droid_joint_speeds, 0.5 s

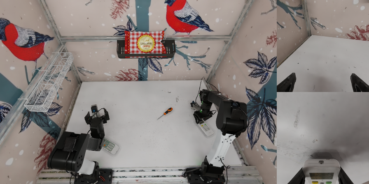R joints -10 117 81 -64 6 -30, 326 -378 25, -18 -6 -98, 36 -93 -1, 55. L joints -7 85 11 62 -24 -2, 352 331 122, 94 29 -18, 29 -96 -4, 93. Camera -123 66 884, 64 -1 -77, -1 -100 0

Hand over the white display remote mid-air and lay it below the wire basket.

[0.28, -0.17, 0.44, -0.57, -0.23, 1.06, 0.85, -0.53, -0.85, 0.22, -1.24, 0.11, 0.08, 0.00]
